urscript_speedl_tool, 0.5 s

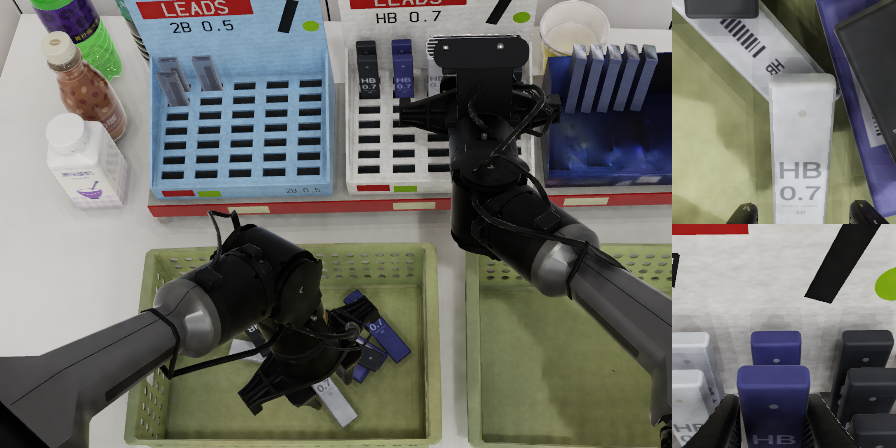R 62 728 526, 3 46 89, 100 1 -4, 19. L -96 843 254, 10 99 -12, 79 -1 61, 30. Camera 879, -9 89 45, 99 10 0

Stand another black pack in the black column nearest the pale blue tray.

speedl(in_tool([-0.012, 0.000, 0.007, 0.00, 0.00, 0.00]), a=5) # right
rq_move(234) # right
speedl(in_tool([0.003, -0.001, 0.015, 0.00, 0.00, 0.00]), a=5) # left
rq_move(177) # left
